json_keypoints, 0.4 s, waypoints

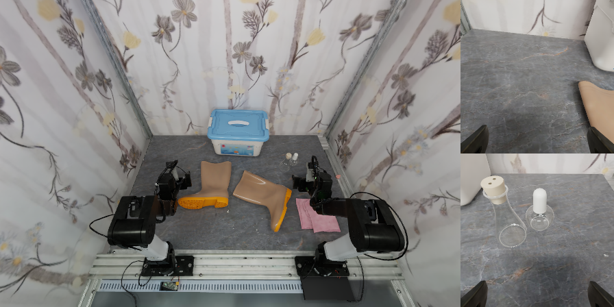R 380 -310 80, 88 4 -48, 3 -100 -2, 93. L 391 313 92, 92 0 -39, 4 -100 9, 93. Camera -134 51 882, 64 1 -77, 0 -100 -1
{"right": {"points": [275.0, -314.8, 137.9, 378.3, -253.6, 81.6, 382.1, -366.5, 79.3]}, "left": {"points": [280.2, 313.1, 138.8, 392.8, 257.0, 96.8, 388.5, 369.6, 87.2]}}

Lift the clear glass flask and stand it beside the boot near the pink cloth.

{"right": {"points": [330.0, -306.7, 136.1, 420.5, -215.7, 102.7, 457.2, -322.6, 102.2]}}
